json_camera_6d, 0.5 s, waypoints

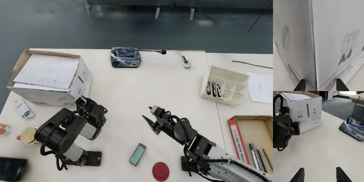R 51 99 626, -74 -46 49, 63 -71 30, 46. L -315 53 780, -73 -59 36, 68 -68 27, 44. Camera 835, 0 -38 -92
{"right": {"position": [0.051, 0.099, 0.626], "rotation": [-0.211, -0.527, -0.823, 0.634, -0.715, 0.295], "gripper": 0.046}, "left": {"position": [-0.315, 0.053, 0.780], "rotation": [-0.087, -0.442, -0.893, 0.682, -0.680, 0.270], "gripper": 0.044}}

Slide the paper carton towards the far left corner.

{"right": {"position": [0.051, 0.099, 0.625], "rotation": [-0.211, -0.527, -0.823, 0.634, -0.715, 0.295], "gripper": 0.046}, "left": {"position": [-0.337, 0.042, 0.787], "rotation": [-0.086, -0.447, -0.891, 0.625, -0.720, 0.301], "gripper": 0.043}}
